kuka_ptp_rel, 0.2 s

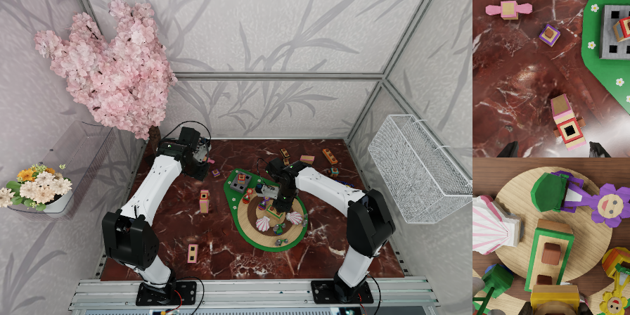R joints 33 103 80 -65 0 -32, 282 -117 83, 3 2 -100, 91 -42 2, 31. L joints -15 93 90 -62 2 10, 373 202 200, 40 -14 -90, -41 -91 -4, 49. Camera -128 68 882, 64 -1 -77, -1 -100 0

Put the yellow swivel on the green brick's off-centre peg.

R: PTP_REL {A1 0.21, A2 -0.02, A3 -0.07, A4 -0.04, A5 0.08, A6 3.33}
R: GRIP(0.0)
L: GRIP(50.5)
